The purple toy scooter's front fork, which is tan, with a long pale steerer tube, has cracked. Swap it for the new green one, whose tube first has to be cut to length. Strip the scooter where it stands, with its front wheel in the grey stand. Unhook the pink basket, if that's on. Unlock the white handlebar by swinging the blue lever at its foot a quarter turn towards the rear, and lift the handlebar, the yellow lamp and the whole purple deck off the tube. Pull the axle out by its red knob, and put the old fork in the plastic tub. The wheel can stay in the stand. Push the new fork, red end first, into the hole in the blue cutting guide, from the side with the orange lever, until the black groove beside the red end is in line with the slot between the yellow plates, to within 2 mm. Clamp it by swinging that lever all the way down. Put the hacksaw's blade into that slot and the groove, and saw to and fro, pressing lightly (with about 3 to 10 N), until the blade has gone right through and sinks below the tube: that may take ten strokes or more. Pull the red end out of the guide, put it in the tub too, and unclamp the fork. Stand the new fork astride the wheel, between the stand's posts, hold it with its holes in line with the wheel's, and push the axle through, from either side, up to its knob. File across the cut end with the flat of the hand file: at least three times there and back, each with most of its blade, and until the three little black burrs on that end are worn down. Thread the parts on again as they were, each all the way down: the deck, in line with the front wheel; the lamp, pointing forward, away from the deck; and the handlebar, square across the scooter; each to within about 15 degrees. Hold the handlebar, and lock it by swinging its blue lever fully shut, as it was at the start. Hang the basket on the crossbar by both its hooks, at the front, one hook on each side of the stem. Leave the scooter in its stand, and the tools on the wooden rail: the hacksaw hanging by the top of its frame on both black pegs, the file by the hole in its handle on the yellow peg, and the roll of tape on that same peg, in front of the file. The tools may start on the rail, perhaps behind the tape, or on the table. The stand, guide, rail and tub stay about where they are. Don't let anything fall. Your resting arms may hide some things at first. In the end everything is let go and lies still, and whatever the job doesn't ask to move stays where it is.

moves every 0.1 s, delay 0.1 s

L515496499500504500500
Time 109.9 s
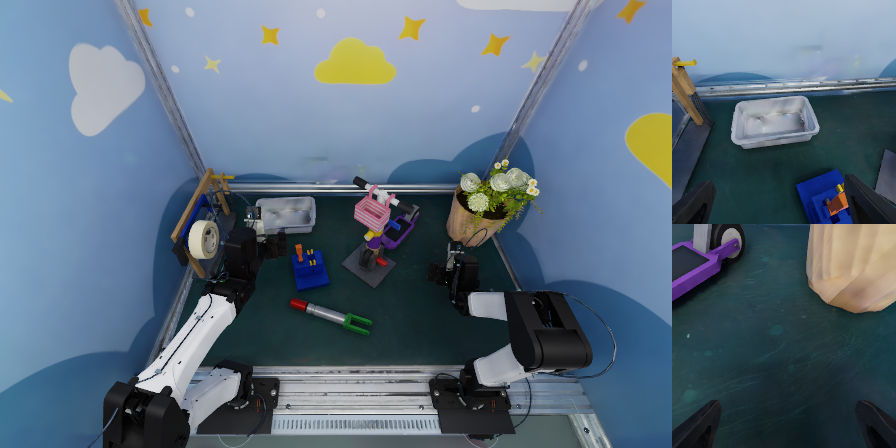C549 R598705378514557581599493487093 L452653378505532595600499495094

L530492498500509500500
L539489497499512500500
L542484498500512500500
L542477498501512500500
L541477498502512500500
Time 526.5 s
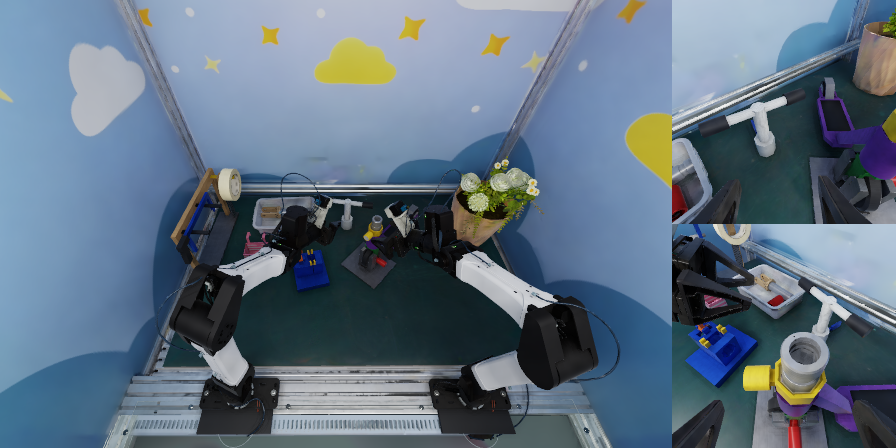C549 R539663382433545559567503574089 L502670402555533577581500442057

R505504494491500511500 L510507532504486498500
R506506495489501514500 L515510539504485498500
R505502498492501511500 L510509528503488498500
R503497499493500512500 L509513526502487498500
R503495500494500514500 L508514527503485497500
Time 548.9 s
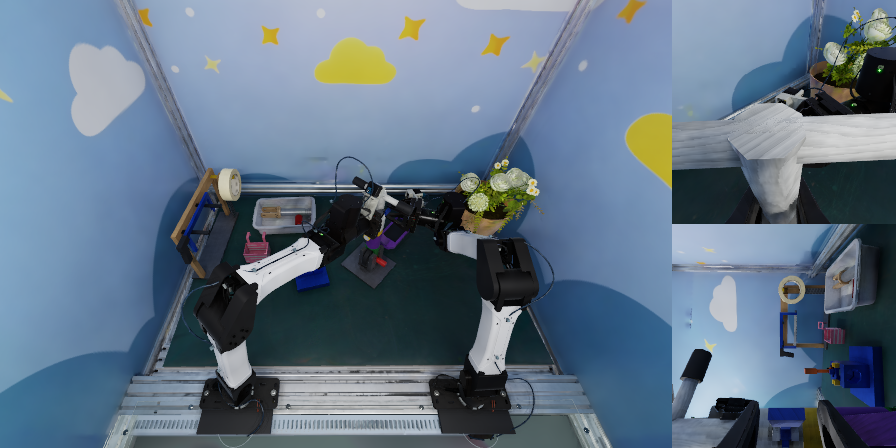C549 R543662403404500527500600500037 L535646391564525572575500434023

R500499500501500500493
R500499500501500500493 L500502499
R500499500501500500493
R500499500501500500493
R500499500500500500493
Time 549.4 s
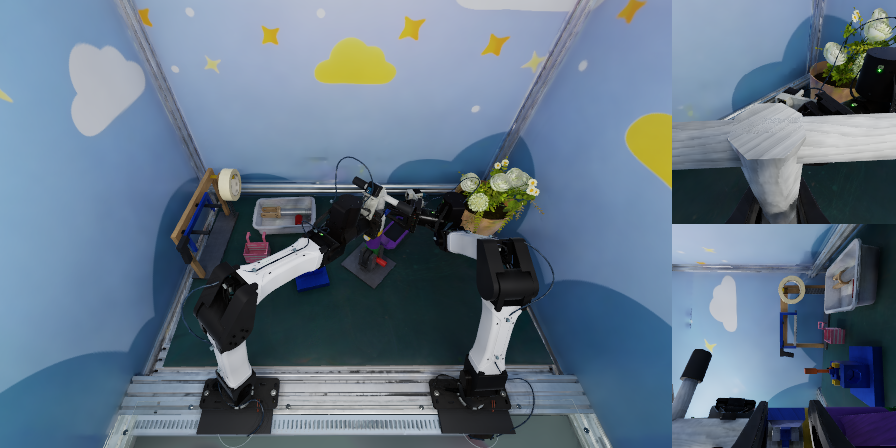C549 R543662403404500527500600501023 L535646391564525573575500434023

R500499500500500500493
R501500500500500500493
R501501500500500500493
R501501500500500500495
R501501500500500500495
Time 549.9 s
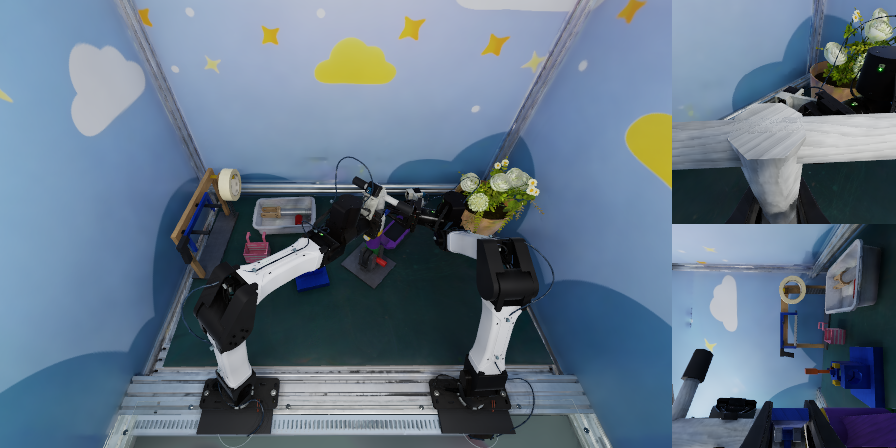C549 R542661403404500527500600501020 L535646391564525573575500434023

R501501499500500500506
R501501500
R500500500
R500501499
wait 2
R503501497499508501500
R507502495499515501500
R509503493499521501500
R509504493498524501500 L498501501
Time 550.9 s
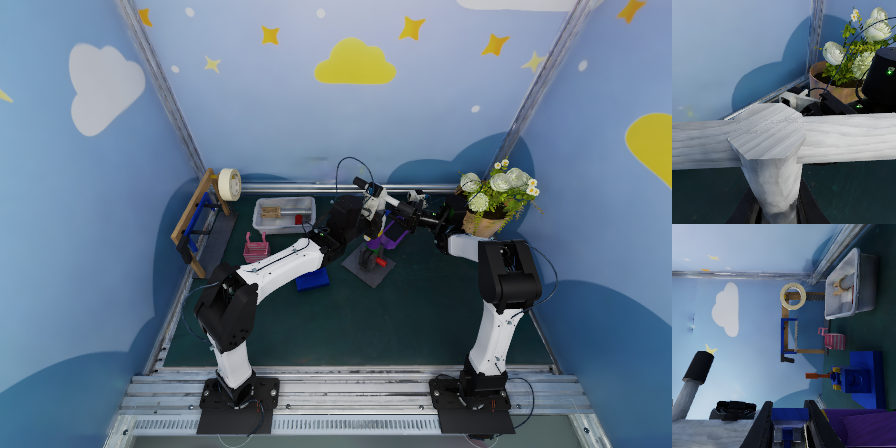C549 R544661402409499541499600502020 L536646390564525572575501433024

R508503493498524501500 L498501502
R508504492498525501500 L497501503
R507504491498524501500 L497501503
R507504490498524501500 L497501502
R506503489498524501500 L499501501
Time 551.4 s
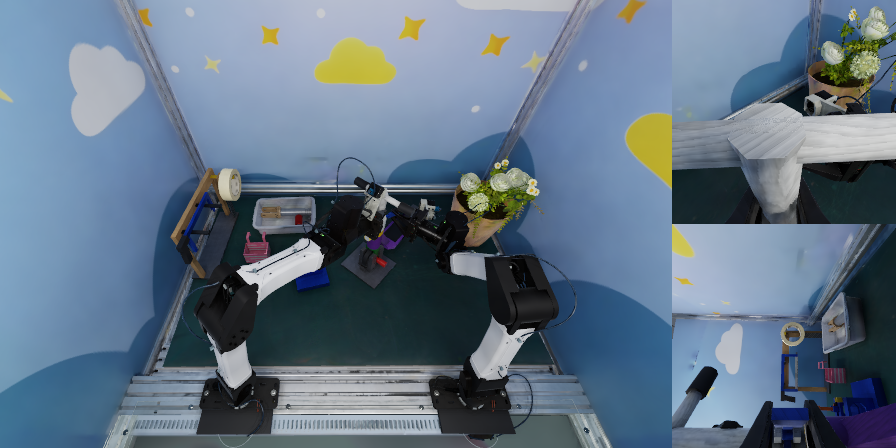C549 R547661399424498565499600502020 L536646390564525572574501433024

R505503487498524501500 L499501501
R504503486497524501500 L498501501
R503503485498523501500 L498501501
R502504485497523501500 L498501501
R500504484498522501500 L498501501
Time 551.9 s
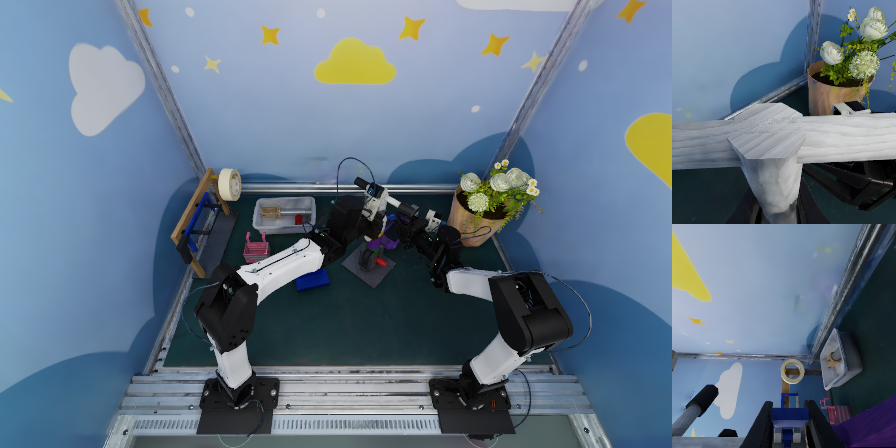C549 R548661396450498586500600502020 L536646390565525572574501433024

R499504484498522501500 L498501502
R497504483498521501500 L498501502
R496503484498518500500 L498501502
R495503484498516500500 L499501501
R494503485498513500500 L499501501
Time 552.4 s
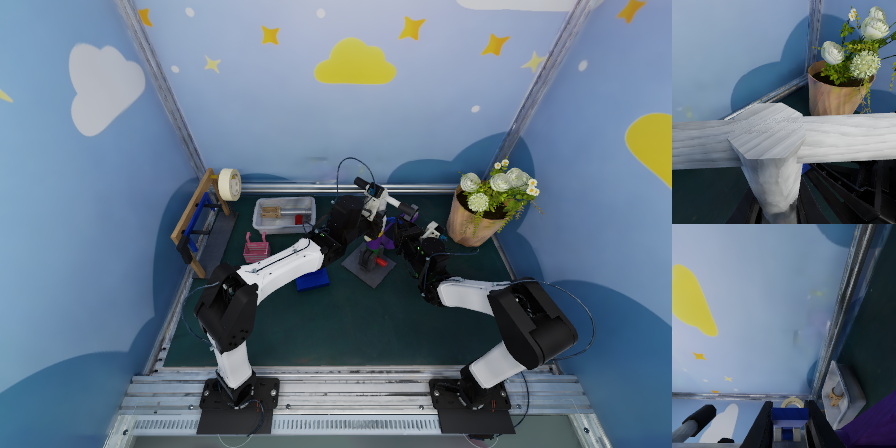C549 R549661393480498598500600502020 L536646390564525572574501433024

R493503484498512500500 L499501501
R492503485498512500500 L499501501
R490503485498512500500 L499501502
R490503488498507500500 L498502502
R490503492 L498502502
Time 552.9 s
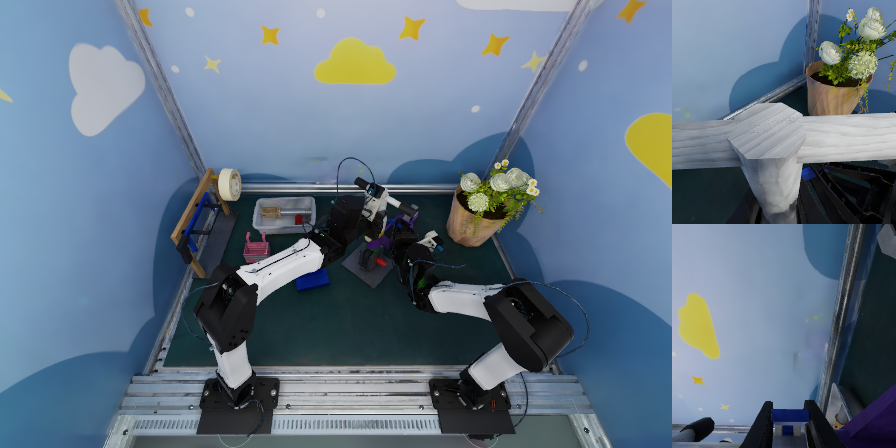C549 R548661389498498600500600502020 L536646390565525572574501433024

R491503494 L498502502
R491503495498497500500 L498502502
R491503495498497500500 L498502502
R491503495498497500500 L498502502
R491503496498497500500 L498502502
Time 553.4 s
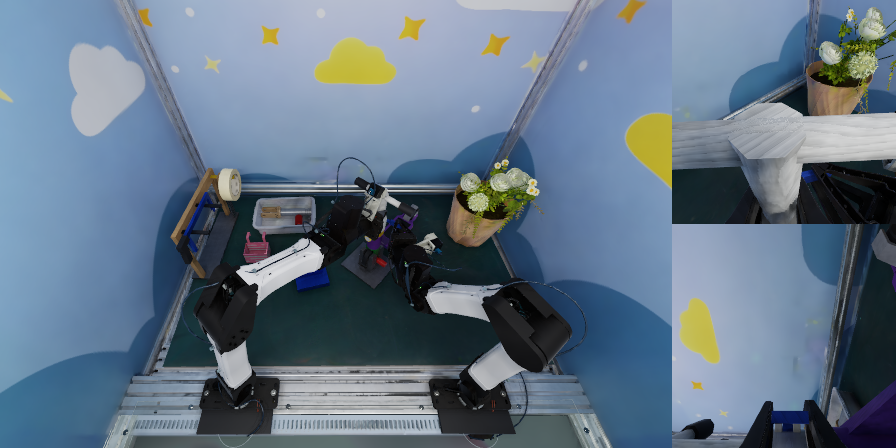C549 R548661389500498600500600502020 L536646390565525572574501433024

R492503497498496500500 L498502502
R492503497498496500500 L498502502
R493502497499496499500 L499502502
R493502498499496499500 L499502501
R494502498499496499500 L499502501
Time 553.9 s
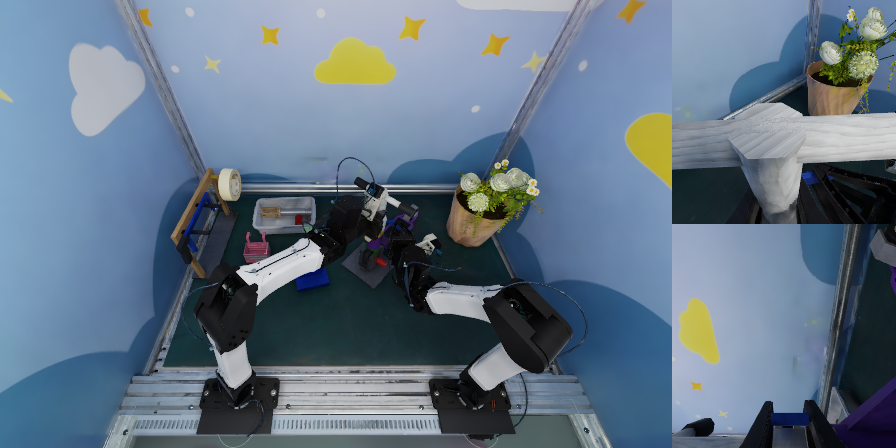C549 R548661388500499600500600501020 L536646390565526572574501433024

R494503499499497499500 L499502501
R495502499499497499500 L499502501
R495502499 L499502501
R496502499 L500502501
R497502500
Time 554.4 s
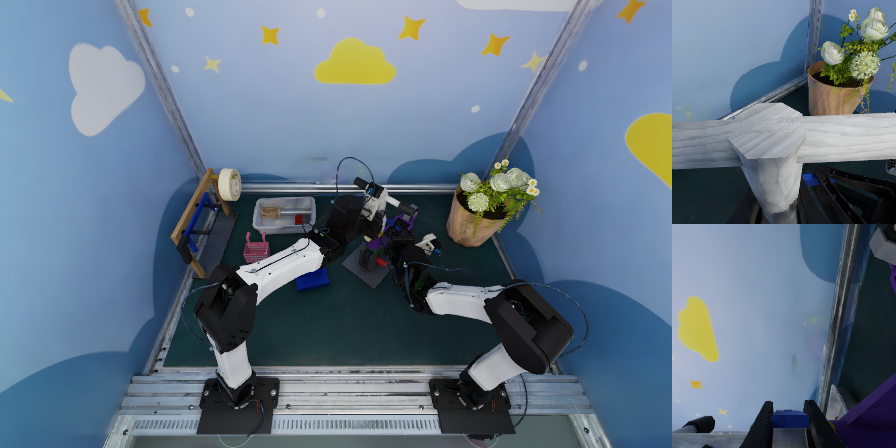C549 R547661388498499600500600501020 L535646390564526572574500433024

R497502500
R498502500
R498502500
R499502500
hold
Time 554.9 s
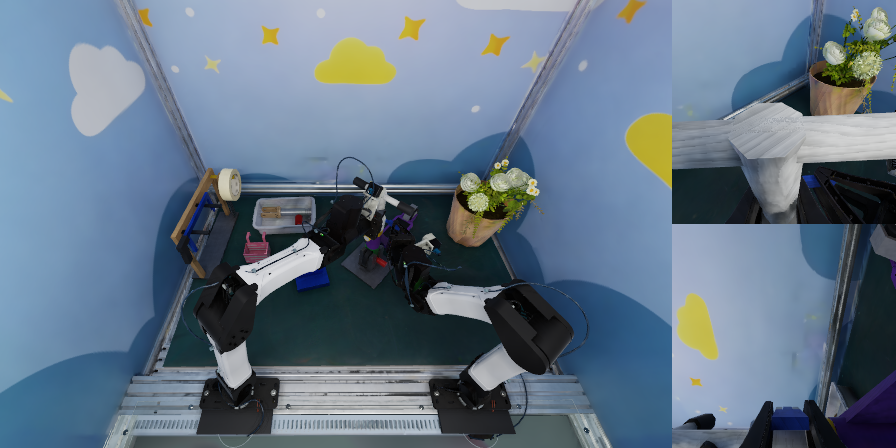C549 R546661388497500600500600500020 L535646390564526573575500434024

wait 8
R500502500500500500531 L501501500500501500532
R500502500500500500531 L501501500500501500532
R508499502501504501518 L501499499501501499526
R521491507504510503500 L502475499507501495500
R520483507506509504500 L503462499510502493500
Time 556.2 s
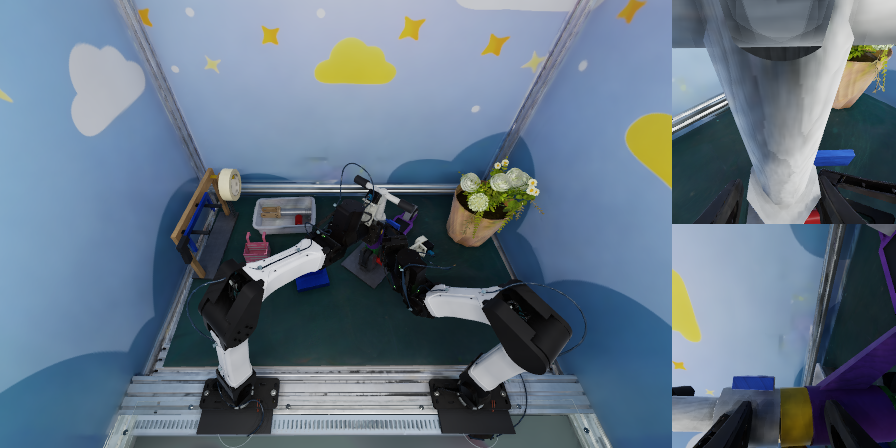C549 R541667386488506599504600494050 L534657391561536571576499435053

R517481506506508505500 L504460499511502493500
R513484504506507504500 L503461500510502493500
R508487502504505503500 L502461500510501493500
R505491502503504502500 L501464501509500493500
R503495501 L501469502508500494500
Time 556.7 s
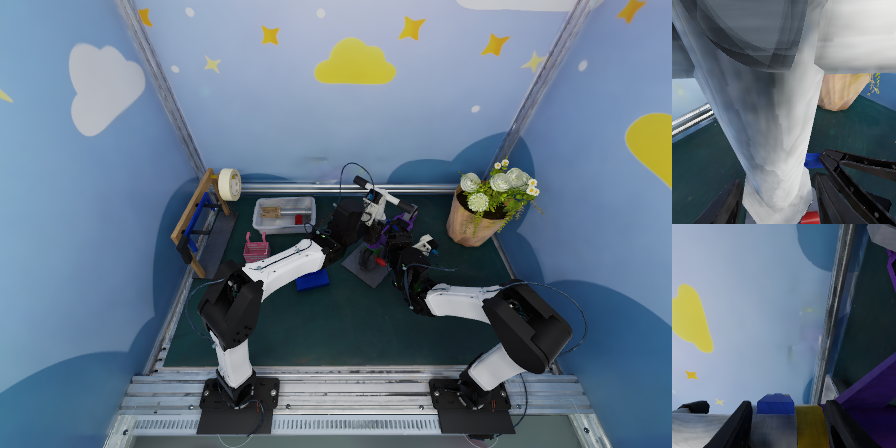C549 R545663387495500600500600500050 L534651390563530571575500434053

R501497501 L501479502505500496500
L501491503502499498500
L500498502
L500502501
L499504501
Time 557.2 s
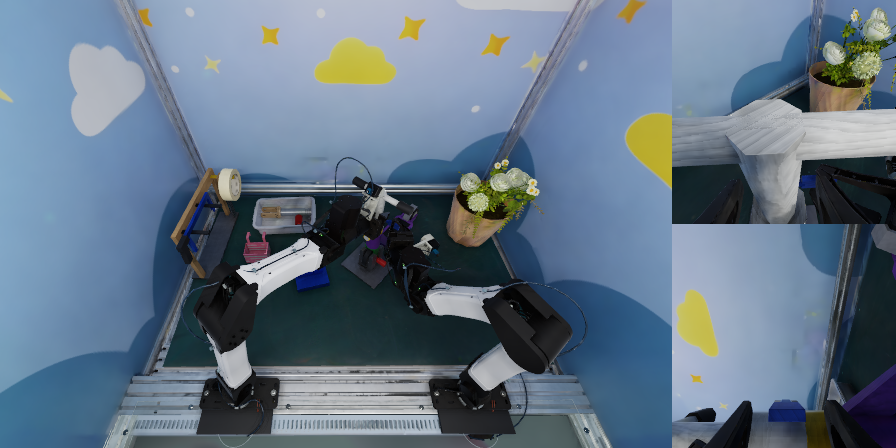C549 R545662387496499600500600501050 L535646391564525572575500433053

R499502500 L499504501
R499502500 L499503501
L500503501
L500503501
L500504500
L500505500
L500505500
R500502486 L490502490
R500502472 L481498480
R503502459 L472495470
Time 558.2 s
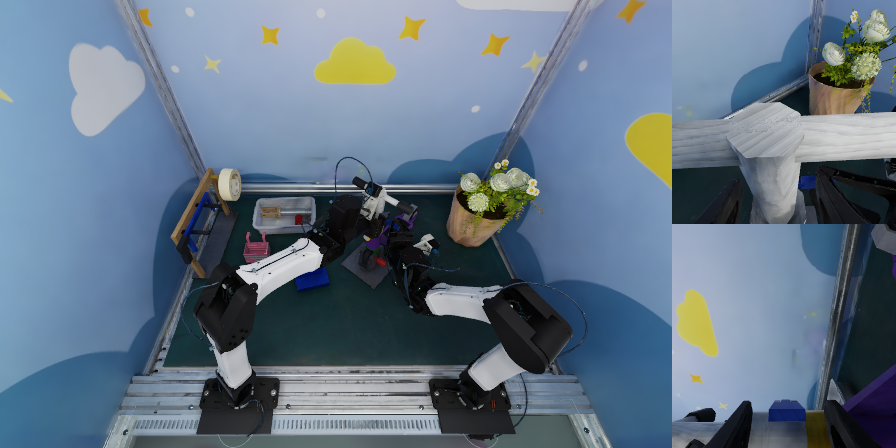C549 R545662384495499600500600501050 L532646388564526572575500433053

R504502453 L467490465
R507503459 L463498472500499500500
R509506465498503499500 L460512480499497501500
R509509469497503498500 L459527486498497502500
R508510478497503498500 L469524495498497502500
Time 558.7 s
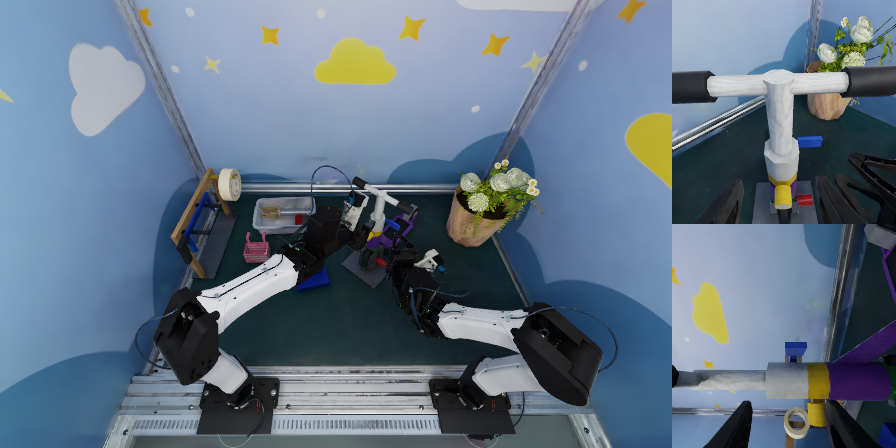C549 R544659369493498600499600502050 L518646378562527574577500436053

R507510487497503498500 L470519496500497501500
R507511494497503498500 L469514495501497500500
R506511496498502498500 L461519492501497500500
R504510496 L470513494
R504509495 L471514494502498499500
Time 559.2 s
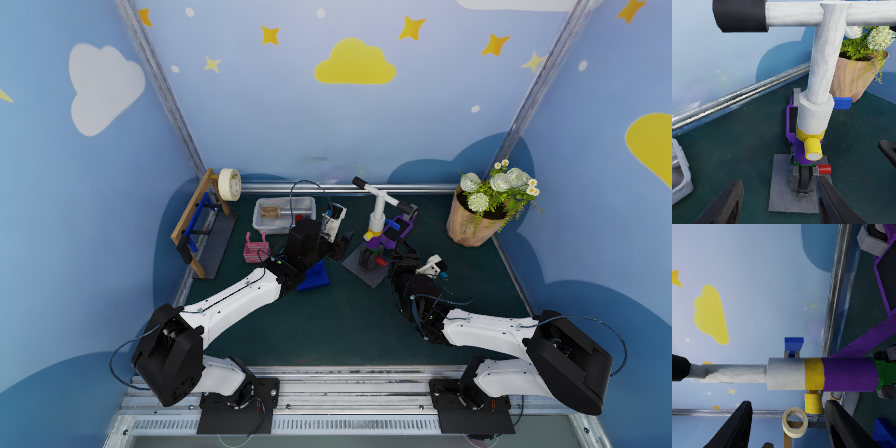C549 R545661368495499600500600501050 L505653377557529577581499441053

R503506496 L471516494502498499500
R501501498 L463522492501497500500
R501498499 L472515494
R500497499 L473514495502498500500
R500498499 L472516494502498500500
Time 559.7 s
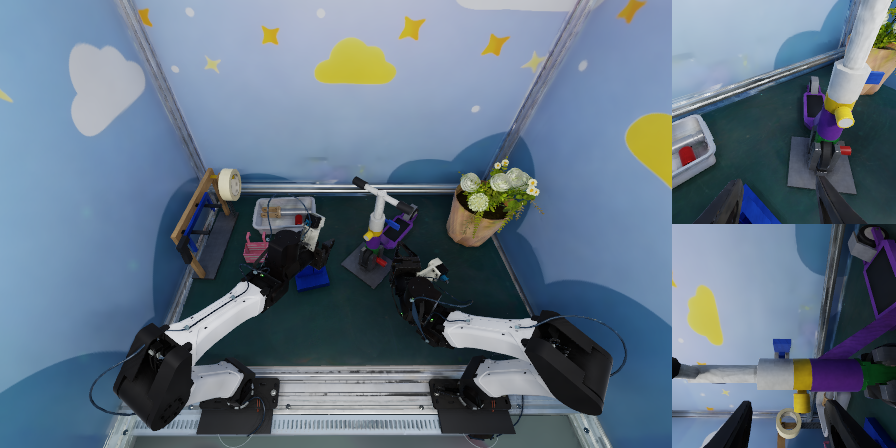C549 R546662367496500600501600500050 L494658375552529580584499446053

L464523493501497501505
L473518494
L474516495501498500509
L472518495502498500507
L464524494501496501500
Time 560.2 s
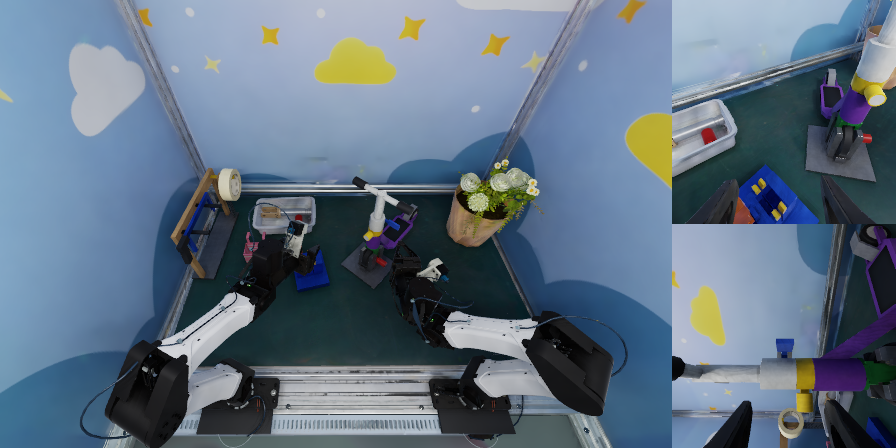C549 R546662366496500600501600500050 L478666374545530584589498454064

L474519494
L476517494501499501507
L474518495502498500507
L465524495501496501500
L476520494
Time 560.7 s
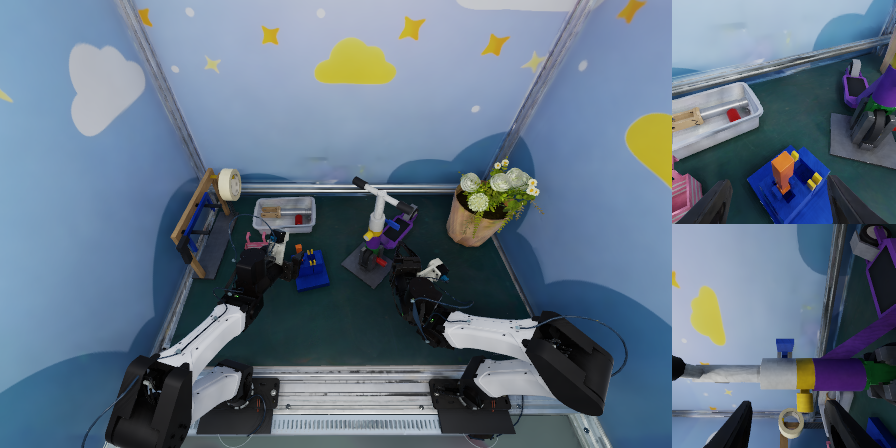C549 R546662366496500600501600500050 L466673373537531587592498461070

L477519495501498501508
L475518496502498501508
L467524497501495501505
L476520496
L479522498501498501509
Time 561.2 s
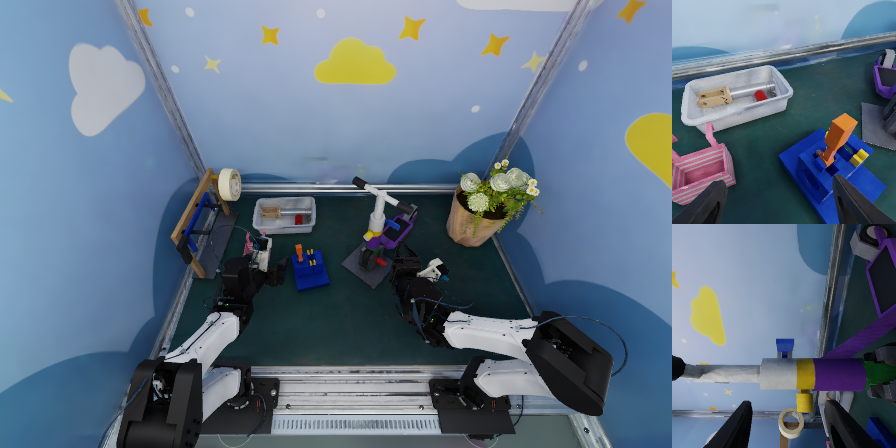C549 R546662366496500600501600500050 L453681373528533590596498470077

L476524499501497501509
L469529500500494501506
L478522498501496501500
L479519501502496502507
L477519503503494502507
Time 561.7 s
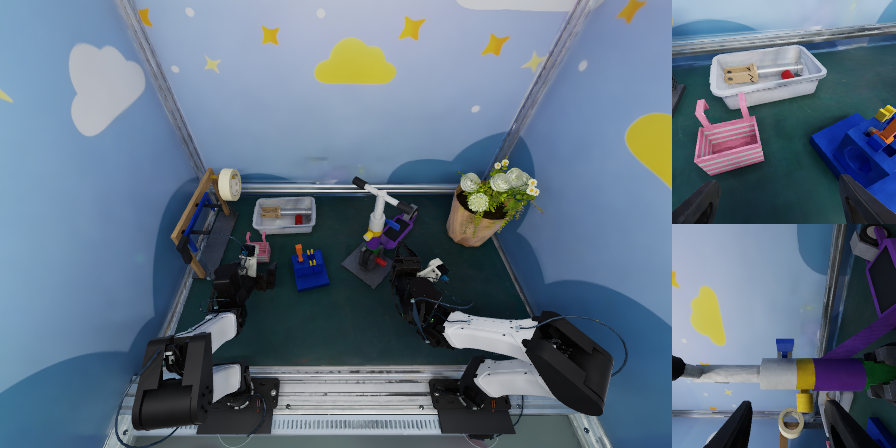C549 R546662366496500600501600500050 L441690375519534592598498480091

L470527505501491502500
L478521502501493502500
L480517507502491502500
L482514511503489503500
L481519513502488503500
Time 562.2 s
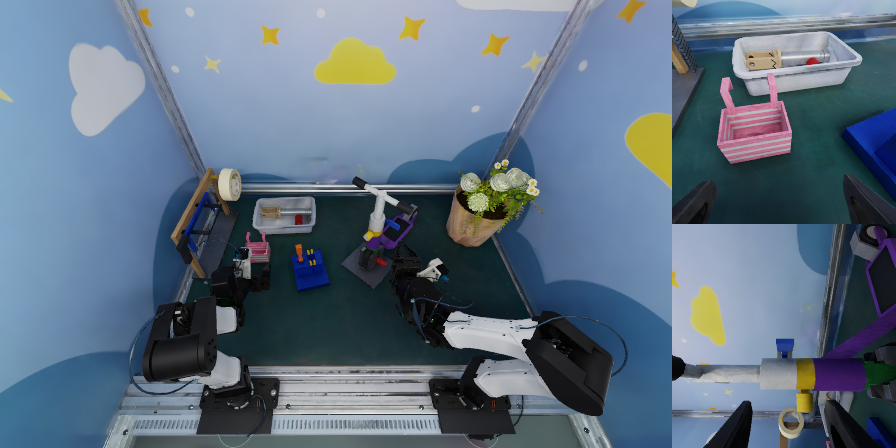C549 R546662366496500600501600500050 L433701378508538592600499492092

L481515513502488502500
L486501512505491502500
L492495513506493502500
L497496512505495501500
L499501511502497501500
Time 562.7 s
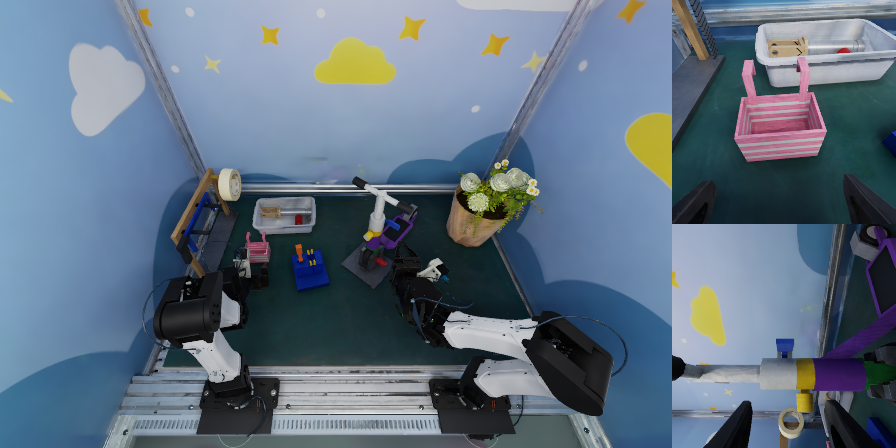C549 R546662366496500600501600500050 L430704382500537593600501500092

L499503509501497500500
L499503507
L500505506
L500507506500498500500
L500506505
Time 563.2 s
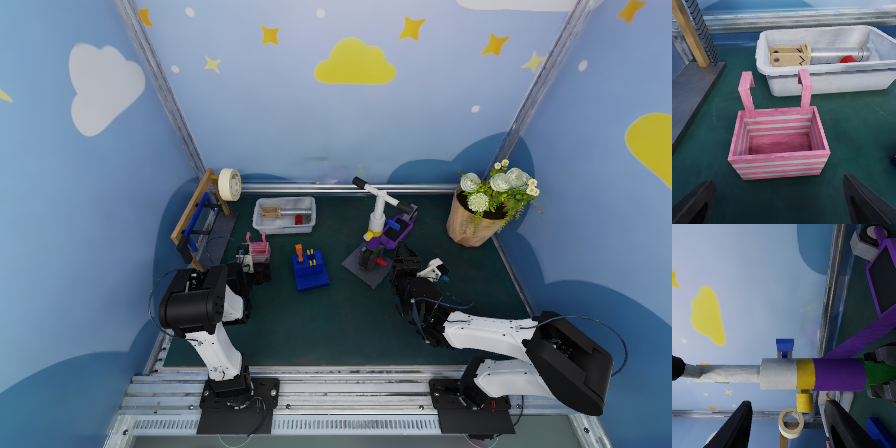C549 R546662366496500600501600500050 L430704386498536593600501502092

L499505502
L499503500
L499503498
L499503498
L499504498
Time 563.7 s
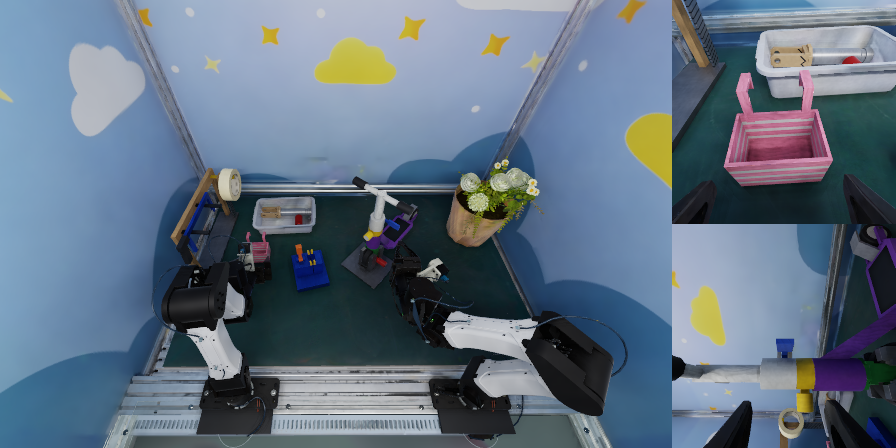C549 R546662366496500600501600500050 L430705388497535594600501503092

L499504498
L499504498
L500503498
L500502498
L500502498
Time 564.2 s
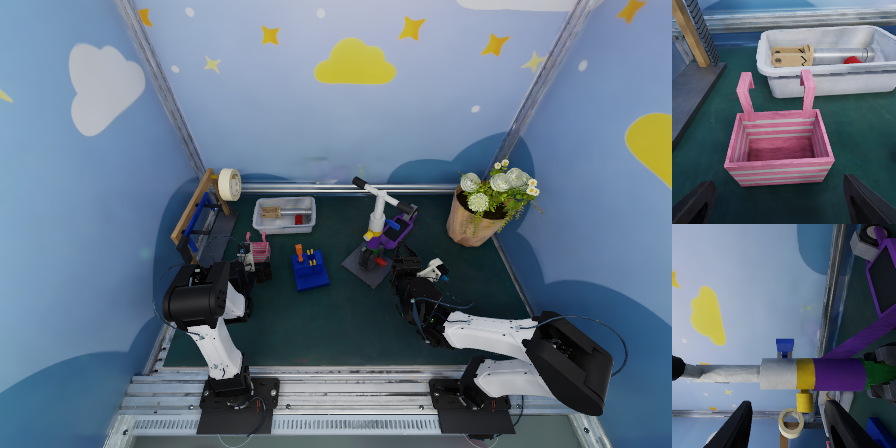C549 R546662366496500600501600500050 L430705388497535594600501503092

L500503497
L500503497
L500503497
L500502498
hold
